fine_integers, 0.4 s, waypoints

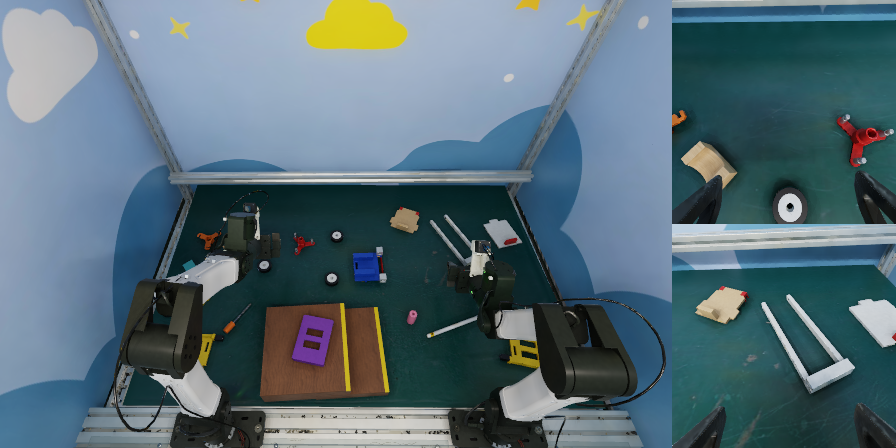R 384 -312 78, 90 0 -45, -1 -100 -1, 92. L 454 266 103, 75 -1 -66, 0 -100 1, 92. Camera -126 36 892, 63 1 -78, 0 -100 -1
38442,-31199,7810,-26636,234,-16500,9240,45422,26556,10259,28543,29,12933,9240

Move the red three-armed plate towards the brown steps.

38444,-31199,7813,-26634,234,-16503,9240,46466,20829,10621,29090,-3795,9461,9070
